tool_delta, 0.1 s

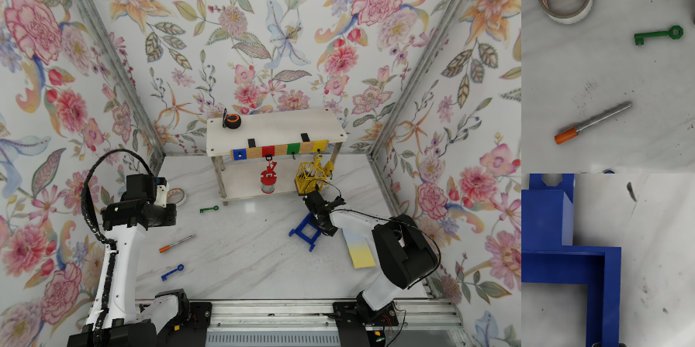R 262 845 424, 30 89 34, 76 -1 -65, 8. L -312 649 359, -4 88 47, 100 2 6, 33. Camera 878, -1 77 64, 100 1 0

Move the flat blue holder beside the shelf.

R506498511498506505492 L485464501495491505501
